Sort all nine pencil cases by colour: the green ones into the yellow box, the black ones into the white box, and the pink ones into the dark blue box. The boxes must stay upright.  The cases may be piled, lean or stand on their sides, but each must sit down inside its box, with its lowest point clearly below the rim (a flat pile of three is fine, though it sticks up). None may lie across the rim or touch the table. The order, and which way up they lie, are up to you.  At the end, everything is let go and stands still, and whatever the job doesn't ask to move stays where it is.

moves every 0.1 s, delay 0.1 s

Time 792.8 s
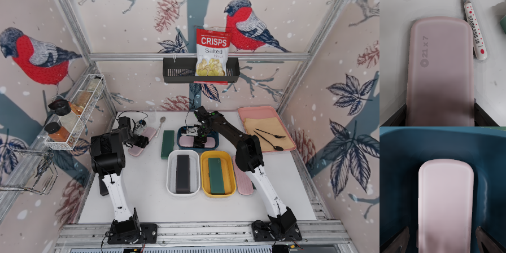C550 R508707401463592511505490599088 L429717406522586547591500458074

R532455486497505499500 L500499500500500500460
R538469481495509498500 L500493500500500500460
R541481477493513497500 L500488500
R541485477495518498500 L502477500
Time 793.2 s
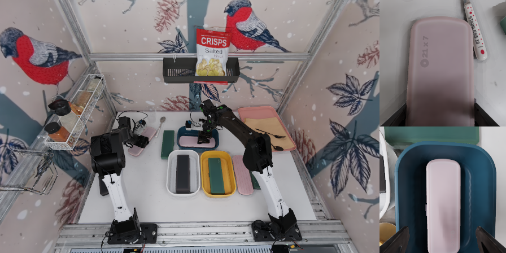C550 R517696396465593510510493599088 L429717406522586547591500458074

R538483483499523500500 L504466500
R539483486501526501500 L513458500501501500490
R540483489502528502500 L522450501503502500490
R541486490503530502500 L531448502504506501490
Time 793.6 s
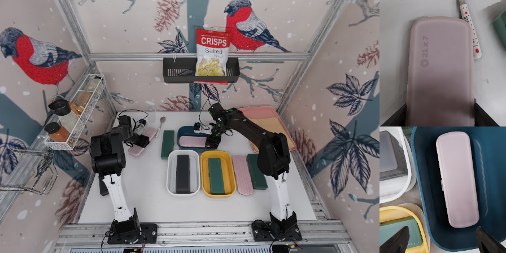C550 R528692387468594513529497596088 L432713405523587544590497457074

R542489489502530501500 L535450503505509502490
R542491488502530501500 L535455501504513503490
R541493488502530501500 L534459499504516503490
R543495486502531501500 L534460498504518503490
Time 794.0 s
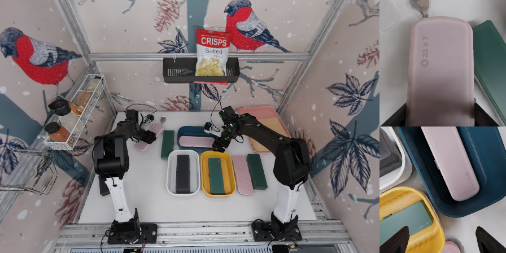C550 R540690381471594520553498585088 L445705405528587542585499447074

R543496486502531500500 L536459497505520503490
R543497486502531500500 L538458497506522502490
R544498486502530500500 L540458496506523501490
R545499484502530500500 L541459495506523501490
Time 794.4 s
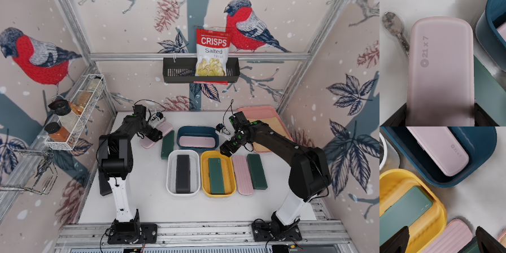C550 R552690374477594527573498568088 L456698405533587537573502432075

R545500483502530500500 L541462494505523501490
R545500483502531501500 L542467493504523501490
R545501483502531501500 L542472493504523500490
R546503483502531500500 L543483492502523500490
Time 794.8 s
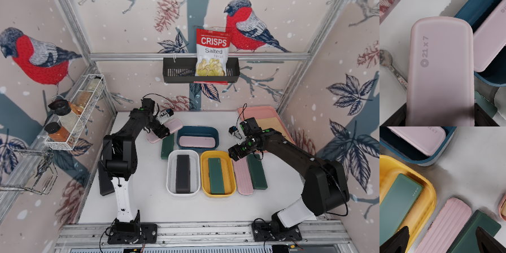C550 R564689367483593532589500546088 L469688406539585535557508418075

R546504482502530500500 L543493491501523500490
R545505482501529500500 L544498491500523501490
R545505482501529500500 L544498491501523500490
R542506483501526499500 L544496492502523500490
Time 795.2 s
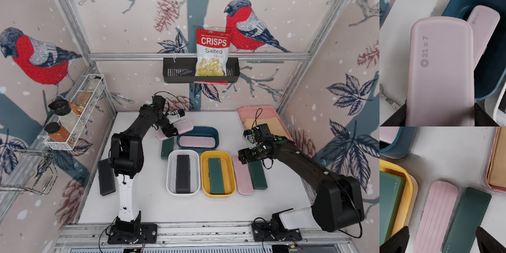C550 R576690361491593536598501521088 L484689405544586527537509408075

R540508483501524499500 L544495492502523499490
R537510484500519498500 L543496492502523499490
R535512486500516498500 L542497492502522499490
R529514489501511498500 L538498490501520499490
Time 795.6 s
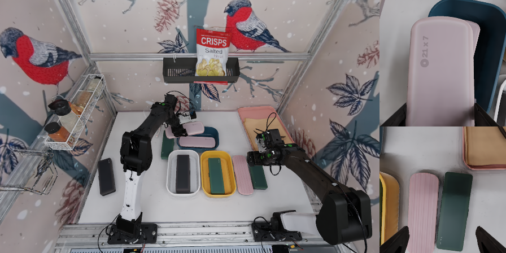C550 R586692357497593536600502503088 L498689404549585519517513402075

R525515492501508498500 L536499490501519499490
R516511496502505498500 L523497491500513499490
R511510500502503498500 L520499492499510499490
R508510501502502498500 L517500492499508499490
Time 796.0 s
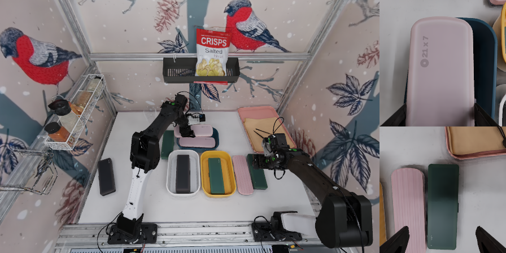C550 R591695355500593536600502496088 L507691403550585514503514401075

R508509500502502498500 L515499494499507498490
R507510500 L515501493499506498490
R506509500 L513501494499505498490
R506509500 L512501495500504498490
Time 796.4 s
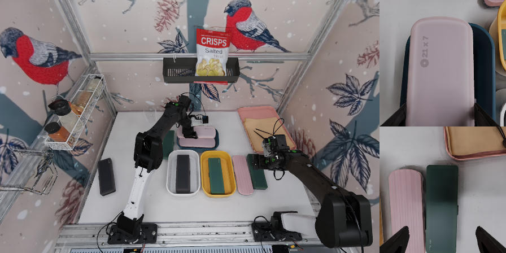C550 R592697355500593538600502496088 L511693402550586511499513401075

R506508499 L510498497500504498490
R506508498 L508499498501503498490
R506508498 L507502498500503498490
R506508497 L506503498500502498490
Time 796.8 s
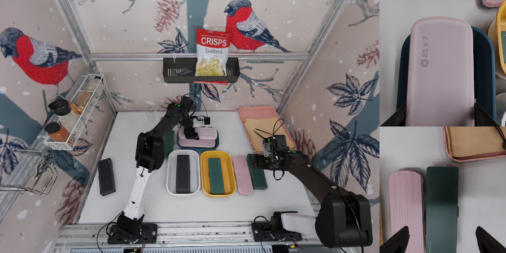C550 R592697356500592539600502496088 L513694402551585511498514401075

R506508497 L505505497
R505506497 L504507496
R504503499 L503504496
R504501500 L503501497
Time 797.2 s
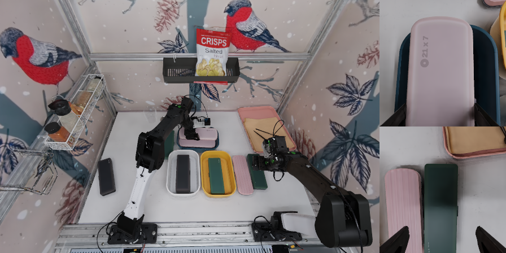C550 R592699355500593538600501495088 L513696402551586511498514401075

R503500500 L503498497
L503497497
L503497496
L503498496
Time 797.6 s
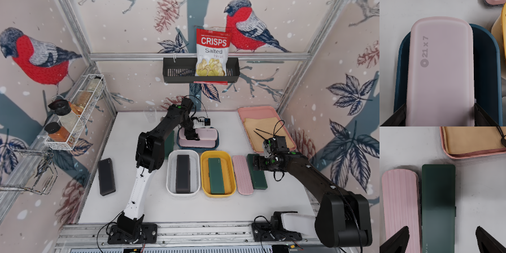C550 R593699355502593538600500495088 L513696403551585511498514401075

L503498496
L502498497
L501498498
L500498498
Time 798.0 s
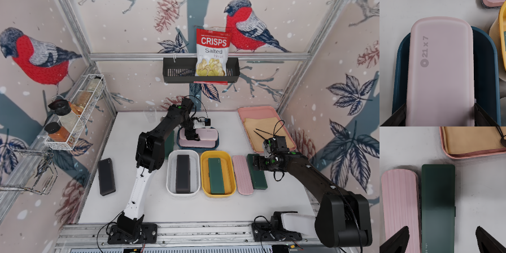C550 R593699355502593538600500495088 L514696402552585510497513401075

L500498499
L499498499
L499498499
L499498500
L499498500
L500497500
L500497500
L500497501
L500497501
L500497501
L500497501
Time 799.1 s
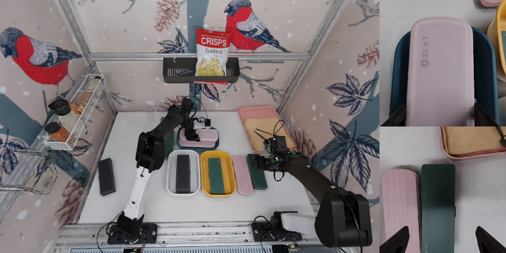C550 R593699355502593538600500495088 L514697401552585509496513401075

L500497501
L500497501
L500497501
L500497501
R499506502 L500502502499500500490
R499512504 L499507503497500500490
R499524506 L499517504494500500490
R499533508 L498533503490500500490
R499533511 L497547499488500501490
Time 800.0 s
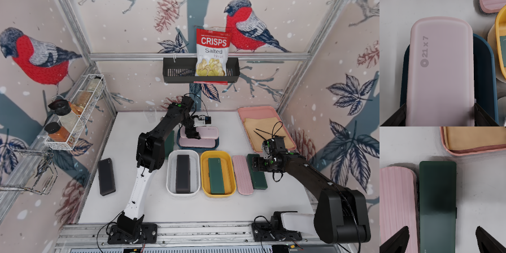C550 R593705354502594535600500495088 L515694403554584510496514401075

R499529514504499500500 L495551495489500502490
R500521517505499500500 L494541496491500502490
R500517516506499500500 L496534498493500501490
R500512514505500500500 L497531500494500501490
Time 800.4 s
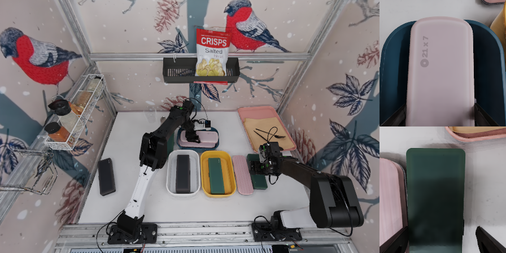C550 R593714356502594534600500495088 L515703402552585503496506400075

R500510510504500500500 L497529500494500502490
R500506508504500500500 L497522500496500501516
R500504505 L497517500496500501516
R500502503 L496515499496500501515
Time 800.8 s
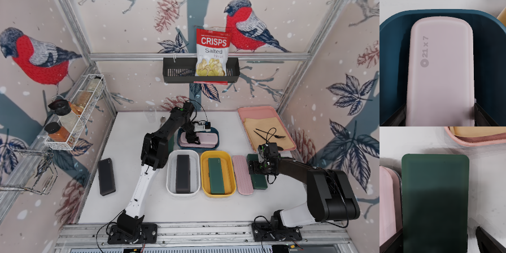C550 R593716358502593536600500495088 L515706402552585501496504400089

R500502502 L496515499496500501500
R500502502 L496513498497500501500
R500502501 L495510497498499501500
R500502501500500500460 L493499496499499500500
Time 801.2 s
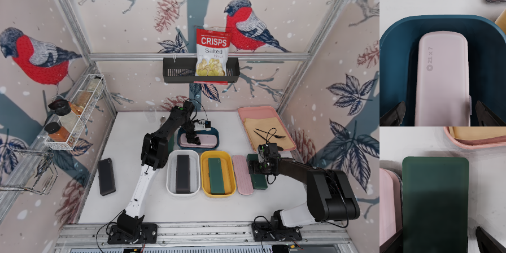C550 R593716359502593538600500495088 L515705403552585502495505400089

R500501500500500500460 L491485496501499499500
R500501500500500500460 L482469495501499500500
R500501500500500500460 L474462493499498501500
R500495500500500500460 L466470488498496502500
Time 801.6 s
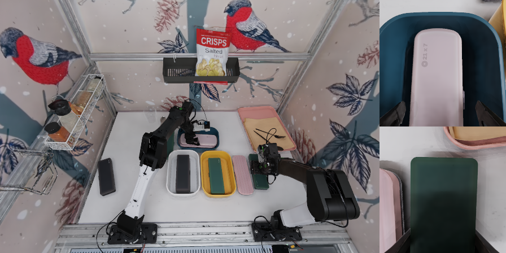C550 R593717359502593538600500495068 L512700401552585502496505400089

R500490500500500500460 L462482484497494503500
R497478499 L461491480497491502500
R495467499 L464493485499488502500
R484458499 L464495489501484501500
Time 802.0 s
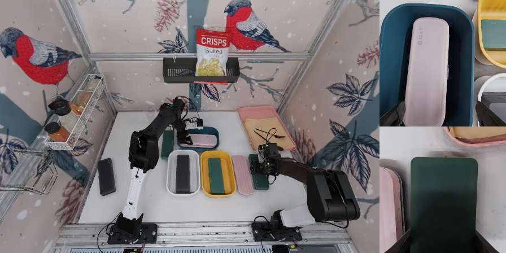C550 R593714358502593536600500495068 L500694393551586501503500400089

R475457500 L463496492503480501500
R465463495500500501490 L460499491503477502500
R464469491 L458499493504475502500
R465471491499504501490 L458500494504473502500
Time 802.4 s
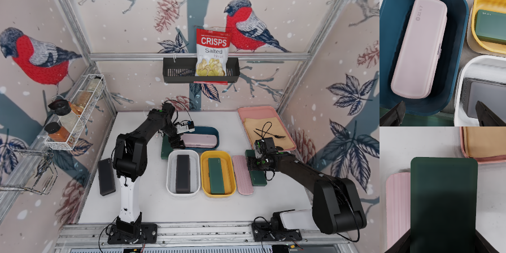C550 R583704358500593538600500500069 L489692386549586511522500402089

R465470493500504501490 L457502494503473502500
R465468494501505501490 L457504493503472503500
R465468495501505501490 L456505492503472503500
R465469494501505500490 L455506491503472503500
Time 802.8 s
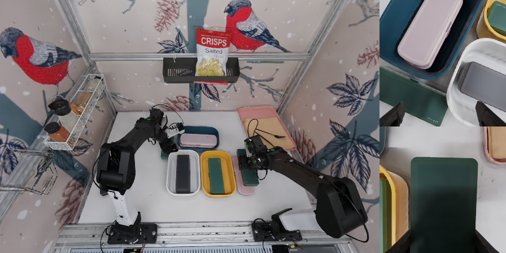C550 R570697356498593537600501502069 L477692380544586524545501411089

R466472494500505500490 L455506491503472502500
R467475493499505499490 L454506491503472502500
R467476493499505499490 L454507490502472502500
R466480493500505499490 L454507489502472503500
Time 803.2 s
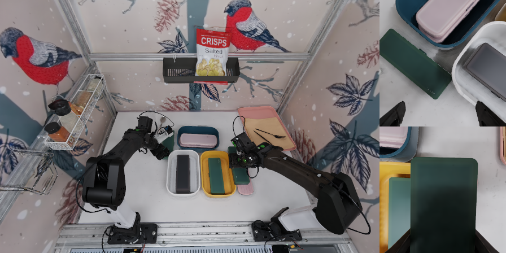C550 R556691355497593537600501503069 L464692375537586536566503425089

R465484493500505499490 L454507488502472503500
R467491494500505499490 L454508486502472503500
R469495495500505499490 L453508486502472502500
R473499497501504499490 L453508486502471502500
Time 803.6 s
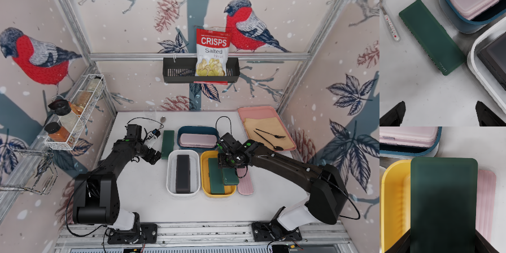C550 R544690353498593535600501503069 L451693368526585545583504444089

R475501498502504500490 L453507486502471502500
R481503499503504500490 L453508485501472503500
R484504502503504501490 L453508484501472503500
R488503504504504502490 L452509483501472503500
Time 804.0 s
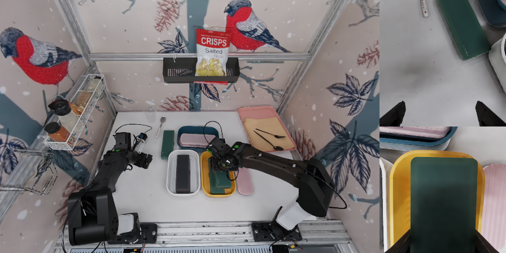C550 R537694351500594534600499503069 L438694363513585552595505468089

R492504505504503501490 L452510482501472502500
R495503504504502501490 L452511483501472502500
R498505502503502500490 L452511483501472502500
R499503500 L452512483501472503500
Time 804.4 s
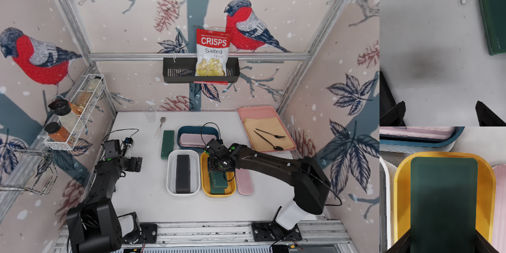C550 R535696352498593536600501502069 L425695356499584554600505494089

L452512483502472503500
R499498500 L452512484502473503500
R500497500 L452511484501474502500
R501498500 L454510486501478501500
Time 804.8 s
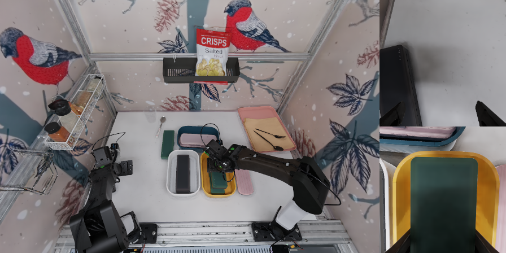C550 R535697352498593536600502501069 L412698351485583553598505520089

R501498499 L457510487500482501500
R501498500 L471512491499488501500
R501499499 L476513493498492500500
R501499500 L477511494499494499500
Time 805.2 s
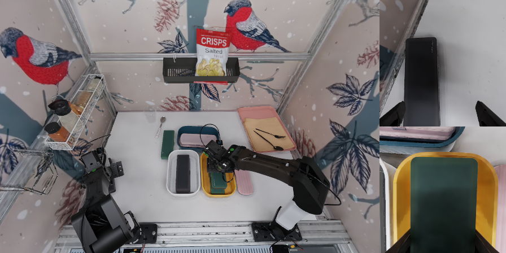C550 R535697352499593538600501500069 L402699347478583551594505534089

L479511494499495499500
L480509497499496500500
L483506501
L482506501499499500500
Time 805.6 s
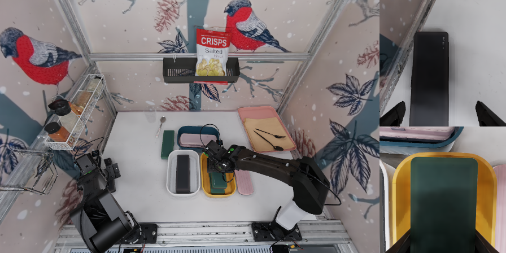C550 R535697352500593537600501500069 L398702345478585549592502538089

L484504502
L486504503
L489507504500500501500
L488509504499500500500
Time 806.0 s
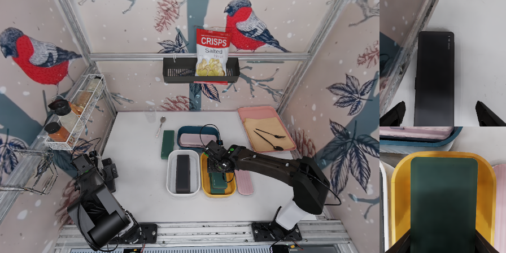C550 R535697352500593537600500500069 L395703345479585548592501538089

L487509504
L488506504
L489504503
L491502503
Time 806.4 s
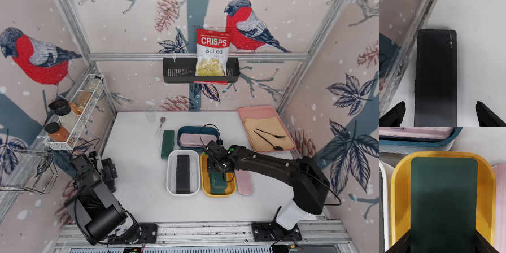C550 R535697352500593537600500500068 L394705346481586548593500538089

L491502502
L491502502
L492503502
L493502501
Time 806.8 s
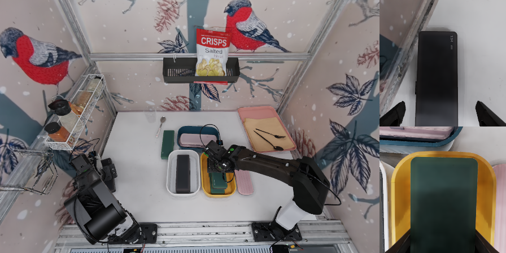C550 R535697352500593537600500500068 L393705346480585548593500538089

L495501500
L496500499
L497501499
L499501499
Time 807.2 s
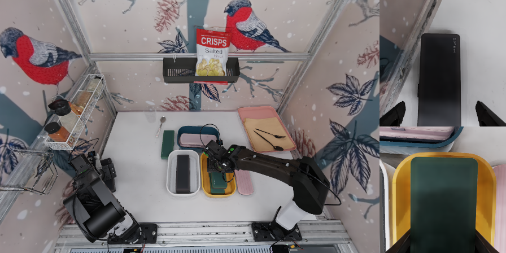C550 R535696352500593537600500500068 L392705346479585548592501538089

hold
hold
hold
hold
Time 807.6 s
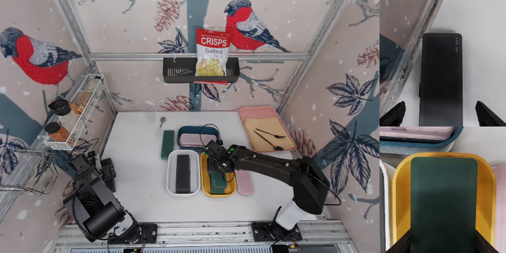C550 R535696352500593537600500500068 L392705346479585548592502539089

hold
R501506499 L500506501499500499500
R501512499 L500512503
R502521499500499500490 L499520505499500498500
R503529498 L498524506
R503531497 L498523506
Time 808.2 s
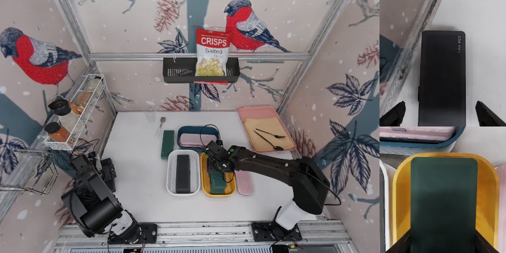C550 R535699352499593538600501500068 L390710347480586546592501539089

R501529499 L499522504
R500522500 L501518503
R500518500 L502515501
R500513499500499500515 L504511500
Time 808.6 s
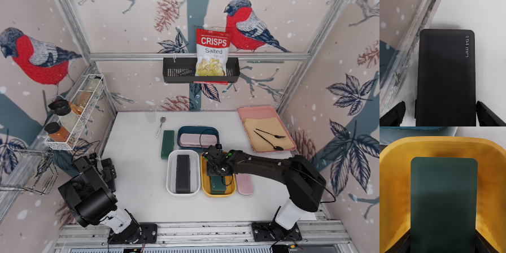C550 R535705352499593538600501500068 L389715349479586547592501539089

R501510498499499499515 L505508498
R503508498499499499514 L506507497
R504508497 L507508496
R504502497 L508508495
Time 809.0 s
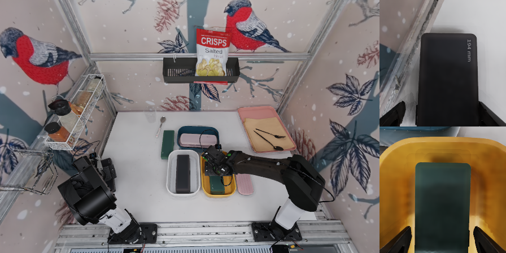C550 R535706352499592538600502500082 L388715350478585548592502539089

R504498496 L508509495499500497500
R506487496499499498509 L507507496
R507477496499499499509 L504504498
R517470496500499500505 L502501500500500499460
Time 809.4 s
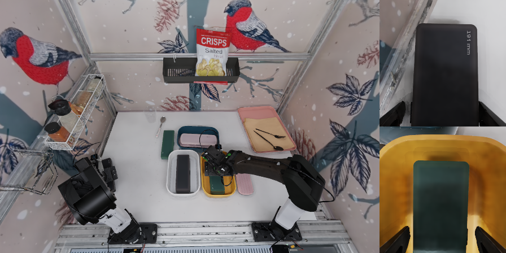C550 R535704352500593537600500500090 L389717348480586547592501539089

R528469494 L502500501500500499460
R539477492502499501500 L502500501500500499460
R545487489502499500500 L501500500500501500460
R547497485502499500500 L501495500500501500460
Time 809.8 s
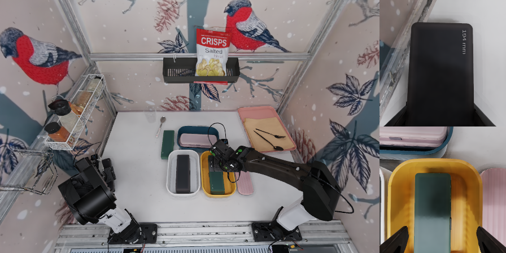C550 R544693352497591542600504499090 L390717349480586547592500539069

R544499487502498501500 L501490500500501500460
R541500488503498502500 L503479500
R537499490504498502500 L505468500
R532501490504497503500 L514461502
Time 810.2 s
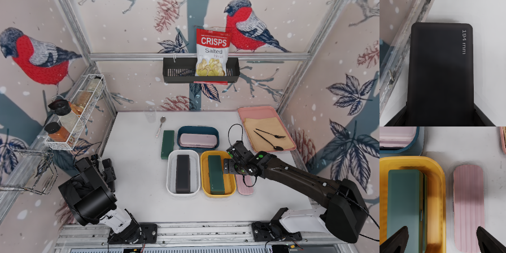C550 R558691349497589546600505497090 L391715348481587546592500539069

R529503491504497503500 L521459503
R526507492504497503500 L531466501501501501490
R522510493504497502500 L534472498
R516514496503496502500 L535477496499500500490
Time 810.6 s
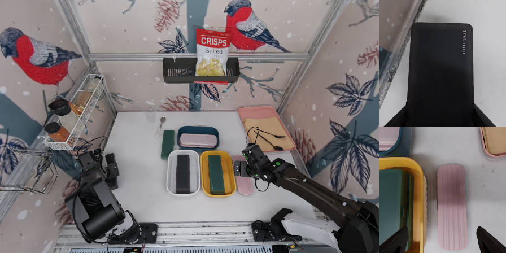C550 R569691346495586550600507497090 L401704350482585550594500534069

R511517499502496502500 L535481494498500500490
R504517502501496502500 L535483492497500500490
R500516504501496502500 L535484492497501500490
R497513504502497502500 L535484492497501500490
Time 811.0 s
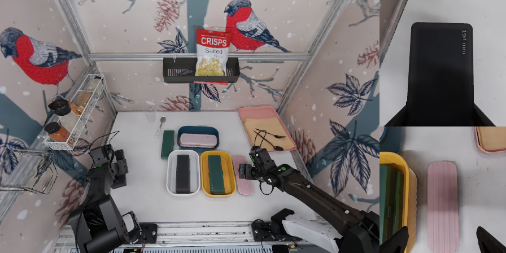C550 R572695346494586551600508498090 L414698351486585550596499528069

R497513503501498502500 L534484493498500501490
R497511502 L534483494499500501490
R498508501 L533482496500499502490
R499507500 L531482498501499502490
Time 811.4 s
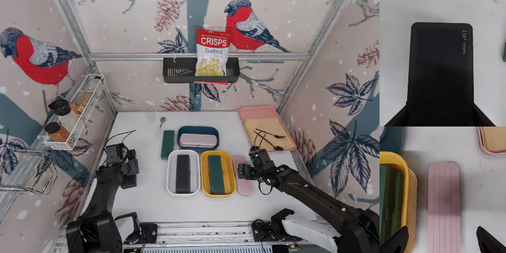C550 R572697347493586551600508499090 L429696349491587549598498521069

R499507499 L531481500502499502490
R500507498 L530481502503498502490
R500508498 L531481503503498502490
R500506498 L531483503503498502490
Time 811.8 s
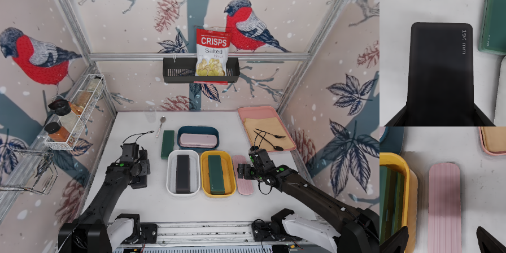C550 R572698347493586551600509499090 L443694349495588548599498514069

R499503499 L530485504503498502490
L530488504503498502490
L531489505503498503490
L532488506504498502490
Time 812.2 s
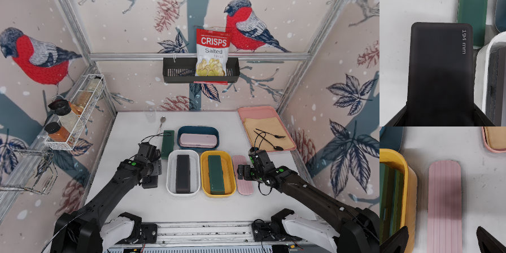C550 R571699347492586551600510500090 L457693348498588547600498508069

L532488507504498502490
L531487507505497502490
L532487508505498502490
L533488508505498501490
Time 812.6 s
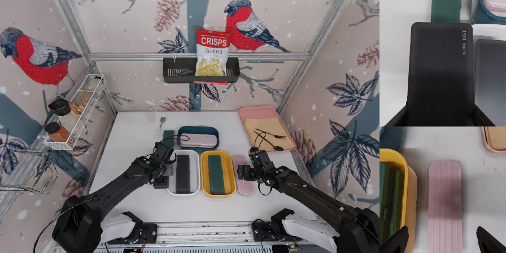C550 R571699347492586551600510500090 L471693348500588547600499503069

L532488509505499501490
L530489508505498501490
L529490509505498501490
L517489509505497501490
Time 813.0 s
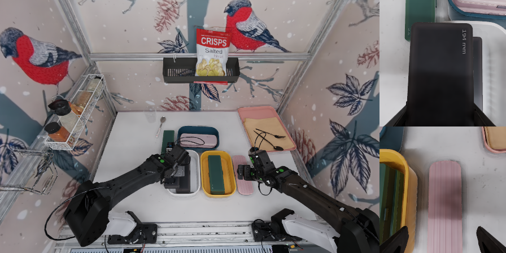C550 R571698347492585551600510500090 L483693348501588547600499500069

L514491509505497501490
L513491510505497501490
L513492509505498501490
L512493509505498501490
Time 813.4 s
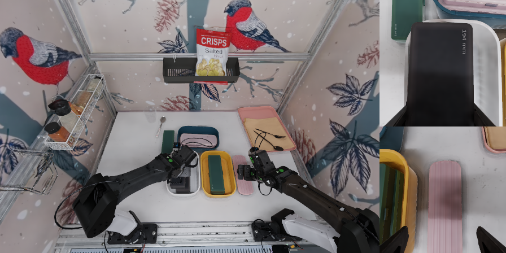C550 R571698347492585551600510500090 L489694349501589546600499499069

L509493509506497501490
L509494510506497501490
L506492510506497500490
L503493511506497500490
